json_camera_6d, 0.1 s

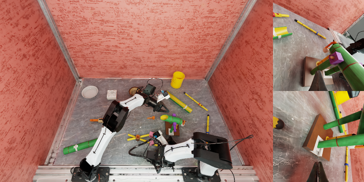R 212 298 850, 34 -34 88, 61 -63 -48, 0. L 204 133 899, 87 50 -1, -18 29 -94, 0. Camera 883, 1 -63 -77
{"right": {"position": [0.212, 0.298, 0.850], "rotation": [-0.716, -0.698, 0.009, 0.609, -0.632, -0.480], "gripper": 0.000}, "left": {"position": [0.204, 0.133, 0.899], "rotation": [0.465, -0.817, -0.339, -0.178, 0.289, -0.941], "gripper": 0.000}}

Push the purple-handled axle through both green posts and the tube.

{"right": {"position": [0.217, 0.300, 0.853], "rotation": [-0.724, -0.689, 0.028, 0.593, -0.643, -0.484], "gripper": 0.000}, "left": {"position": [0.204, 0.133, 0.899], "rotation": [0.465, -0.817, -0.341, -0.179, 0.290, -0.940], "gripper": 0.000}}
